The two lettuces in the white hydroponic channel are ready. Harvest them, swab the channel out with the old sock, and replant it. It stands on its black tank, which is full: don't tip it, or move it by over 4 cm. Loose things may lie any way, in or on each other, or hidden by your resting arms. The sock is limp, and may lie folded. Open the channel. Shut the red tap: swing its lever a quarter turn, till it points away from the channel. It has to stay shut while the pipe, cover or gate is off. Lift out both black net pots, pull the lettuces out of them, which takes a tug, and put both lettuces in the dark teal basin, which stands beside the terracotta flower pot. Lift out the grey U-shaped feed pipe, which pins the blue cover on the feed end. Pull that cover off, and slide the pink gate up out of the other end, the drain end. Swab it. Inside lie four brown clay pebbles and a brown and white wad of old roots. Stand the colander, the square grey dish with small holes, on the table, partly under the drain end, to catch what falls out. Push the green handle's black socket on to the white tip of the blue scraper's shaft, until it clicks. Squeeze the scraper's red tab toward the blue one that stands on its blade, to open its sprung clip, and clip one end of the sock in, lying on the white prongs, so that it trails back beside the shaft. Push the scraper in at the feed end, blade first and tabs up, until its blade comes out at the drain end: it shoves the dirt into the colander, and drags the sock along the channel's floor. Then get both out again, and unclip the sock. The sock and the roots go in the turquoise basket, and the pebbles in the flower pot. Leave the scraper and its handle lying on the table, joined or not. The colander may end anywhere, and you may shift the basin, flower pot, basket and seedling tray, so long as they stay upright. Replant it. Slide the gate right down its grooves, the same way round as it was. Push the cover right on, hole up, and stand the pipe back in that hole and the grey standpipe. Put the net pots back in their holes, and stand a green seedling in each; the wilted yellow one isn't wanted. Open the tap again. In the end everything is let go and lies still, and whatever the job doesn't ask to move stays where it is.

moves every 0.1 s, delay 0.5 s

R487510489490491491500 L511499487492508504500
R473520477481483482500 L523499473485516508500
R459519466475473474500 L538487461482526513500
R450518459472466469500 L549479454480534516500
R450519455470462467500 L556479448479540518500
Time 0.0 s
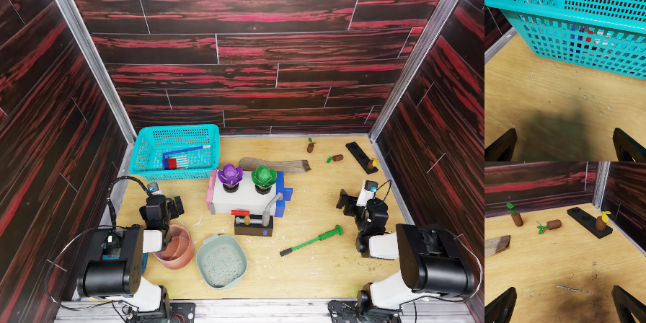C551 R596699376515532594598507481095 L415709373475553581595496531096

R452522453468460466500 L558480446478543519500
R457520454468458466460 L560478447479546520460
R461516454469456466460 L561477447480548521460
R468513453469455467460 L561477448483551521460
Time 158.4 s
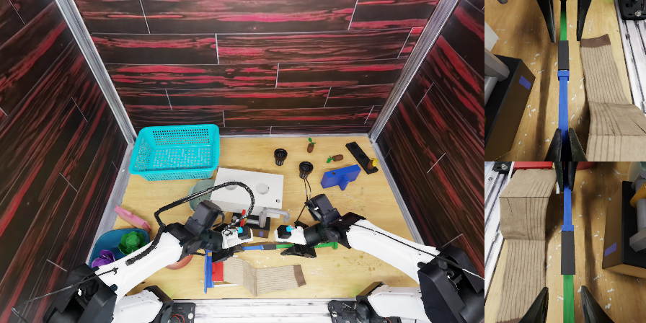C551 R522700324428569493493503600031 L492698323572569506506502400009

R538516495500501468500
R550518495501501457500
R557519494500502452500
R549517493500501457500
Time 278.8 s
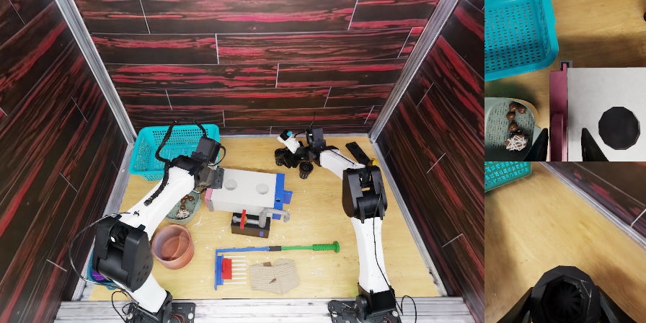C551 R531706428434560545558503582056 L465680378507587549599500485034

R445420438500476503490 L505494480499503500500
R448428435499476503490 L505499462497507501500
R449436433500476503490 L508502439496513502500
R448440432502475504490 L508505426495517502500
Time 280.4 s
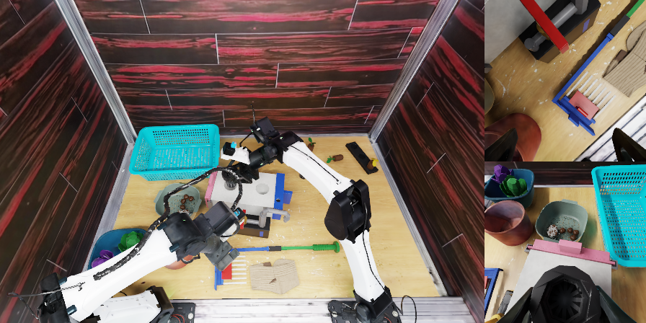C551 R480673376421561492493505600056 L479687317520595525558509419094

R500483493502498504490 L545507496494515502500
R500486495502498503490 L524503494495509501500
R500492497 L506502491495505501500
L504502491495503501500
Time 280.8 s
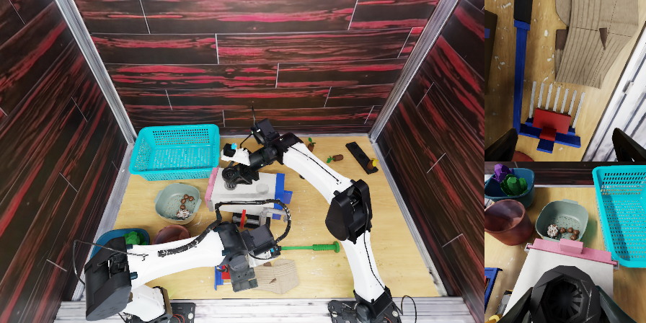C551 R480673376421561492493504600056 L494701309508599508521507402094

R500504500 L504501492496502501500
R500504501 L504501492496501501500
R500504501 L504502493496501501500
R500504500 L503503494497500501500
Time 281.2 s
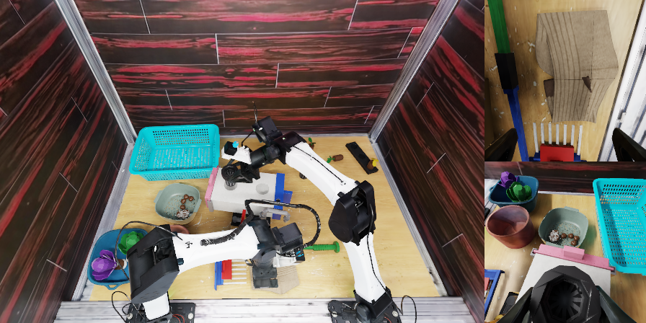C551 R480668375419558492491500600056 L508703311507600505506504400094

R500504501 L501503497
R500504501
R500504501
R500504500
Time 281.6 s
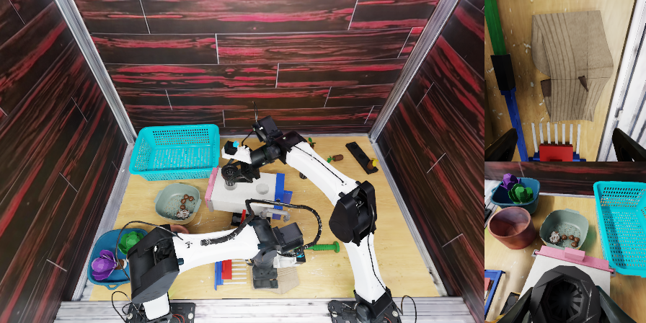C551 R480667375418557492490500600056 L509703309507600502504502400094

R500504501
R500504501
R500504500
R500503501
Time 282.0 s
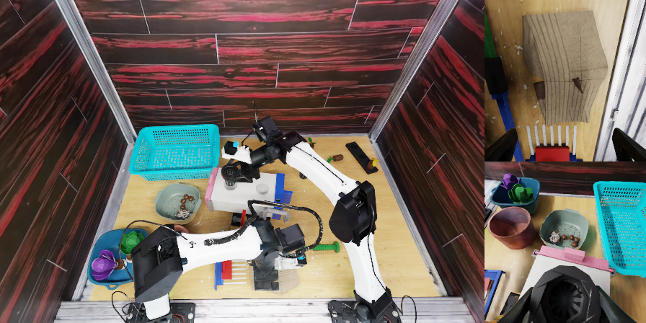C551 R480667374419557492490500600056 L509703308506600500504500400094

R500503501
R500503501
R500503501
R500502501
R500503501
R500503501
R500503501
R500502501
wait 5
R499502502 L504508501501500498500
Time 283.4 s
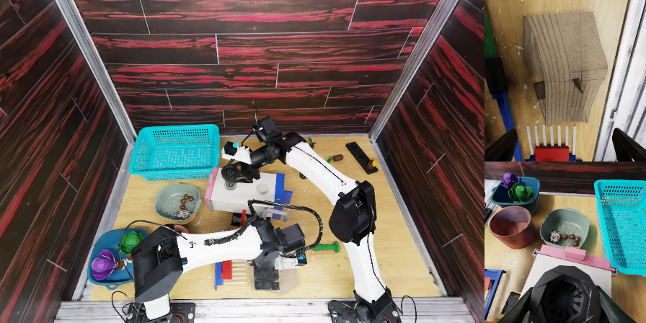C551 R480668374419558492490501600056 L509703308506600500504500400094

R499504503502500500490 L508516502502500496500
R498508504503500501490 L507527501501500497500
R498511505504500501490 L503536498
R498518504504500501490 L500537497
R498520504504500501490 L498533497500500501500
R499523504504501501490 L498524497
R499523504504501501490 L497518497500500501500
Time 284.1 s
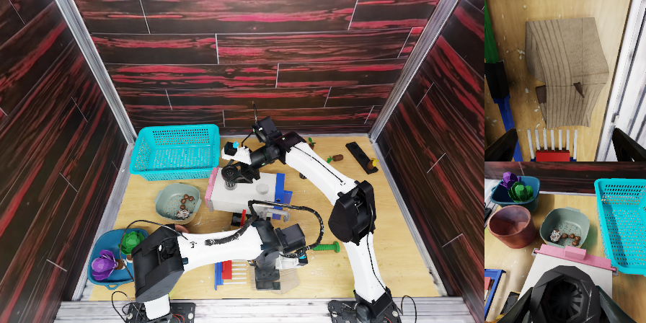C551 R479668375419558492490501600056 L510705309508600501504501400094

R500521502503501501490 L496512497
R501516500503500501490 L496509498
R500508501 L495507498
R502508500 L494506497
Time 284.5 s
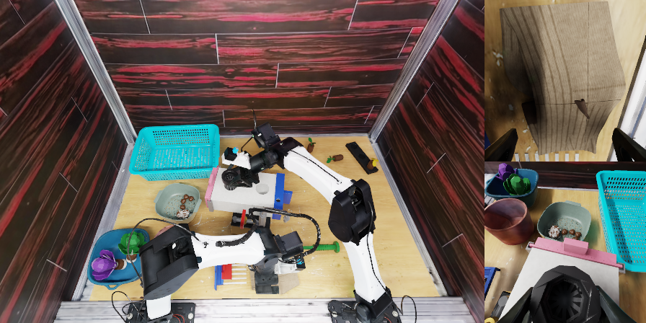C551 R479676375419558491490501599056 L510715308507600500505500400094

R502508500502502498516 L494506497
R502508500502502497516 L494506497
R502508500502502497515 L495505498
R503508497500501496500 L497503499
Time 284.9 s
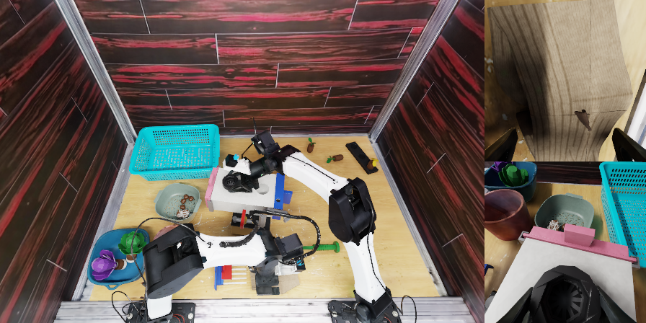C551 R479682375418557491489501599056 L511717308508600501505500400094

R503509496499501496500 L497502499
R503509496499501496500 L497501499
R503508496499501496500 L498501499500500501460
R503508497499501496500 L499500499500500501460
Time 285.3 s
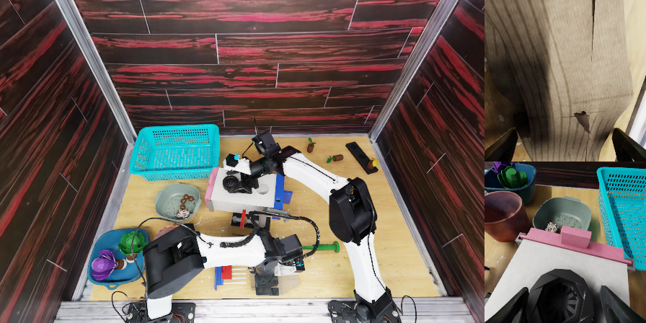C551 R479682376417555492489498599071 L510718308507600500505500400094

R502508497498501496500 L499500500500500500460
R502508497498501497500 L499500500500500500460
R502508497498501497500 L498501499499500501460
R502508497498501497500 L497503498499501502470
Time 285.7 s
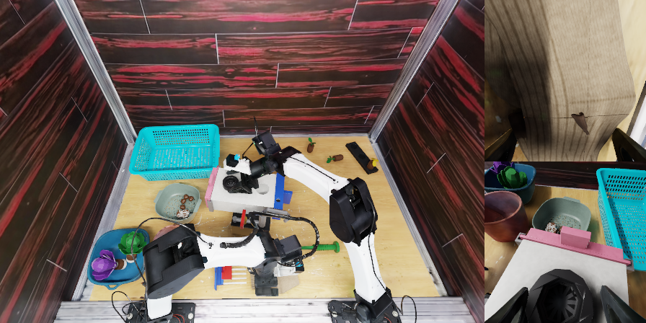C551 R479682376417555493489497599071 L510719308507600500504500400086

R502508497497501496500 L497502498499501501474
R502508497497500496500 L497502498499501501474
R502508497497500496500 L497502498499500501474
R502508497497500496500 L497502498
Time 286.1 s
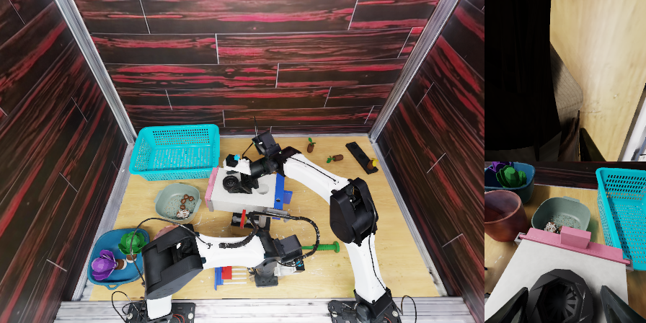C551 R479682376417555494490496599071 L510718308508600502505502400027

R502508497497500497500 L497502498
R513500493495499496500 L497502498
R524493491494498496500 L497502498
R540483494493499495500 L497502498
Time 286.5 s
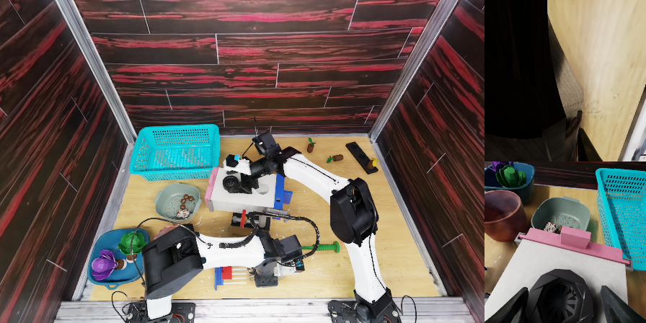C551 R479682376417555494490496599071 L510718308508600502505502400027

R553473499494501496500 L497502498
R568467512495506498500 L498502498
R575464520496510501500 L498502498
R577463526500512504505 L498502498
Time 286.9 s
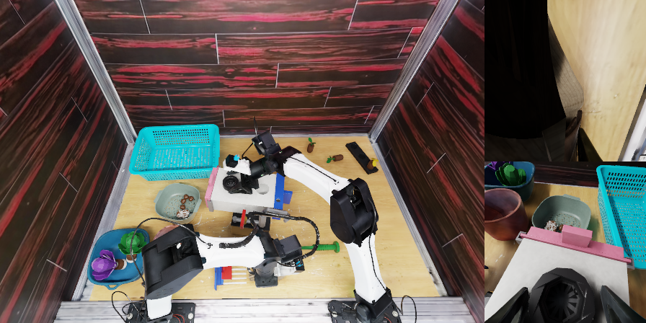C551 R480682374419558492489499599071 L510718308508600502505502400027

R575462528503512506505 L497502498
R572463530507511507500 L494494497498501503490
R570466530508511508500 L490485496497501505490
R568471533511511509500 L489472495497501505490
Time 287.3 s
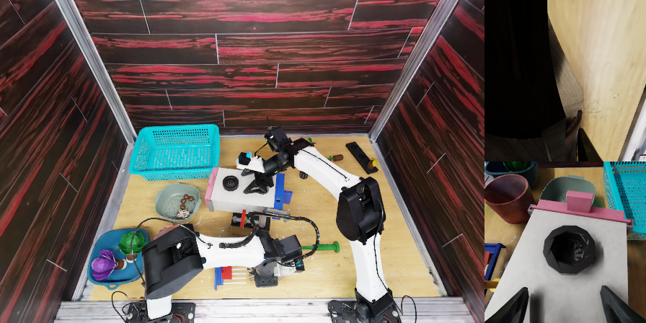C551 R499682377424565490495509599071 L510718308508600502505502400027

R567475535513510510500 L491460496498501504490
R564486537515509510500 L498443500499501497490
R561498539516507510500 L503429503501501491490
R552517538515504510500 L502417504501501486490
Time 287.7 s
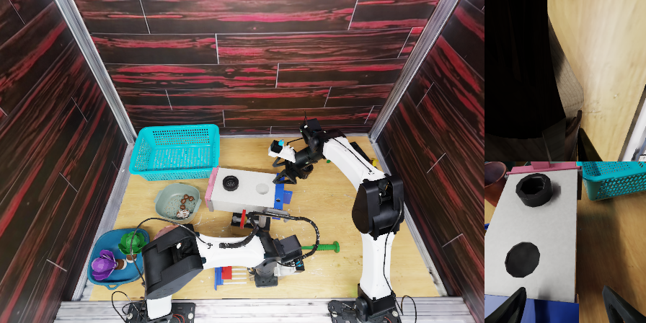C551 R526681386426568500512514598075 L509718308506600501505501400027

R545533538515502509500 L500411504501501485490
R532538530512501509500 L496410505500500484490
R522536523509500509500 L493411505500500485490
R510515519510500509500 L492413504500500484490
